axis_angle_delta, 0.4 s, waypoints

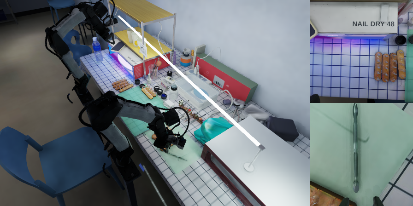R 213 -385 46, 14 -28 -95, -84 -54 3, 25. L 273 360 318, 47 2 -88, 3 -100 -1, 94. Camera -133 -806 907, 39 60 -70, 84 -55 -1

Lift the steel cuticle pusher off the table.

right position: 1.6 -1.5 -3.3; rotation: 0.02 -0.76 0.66 2.1; gripper: 2.4
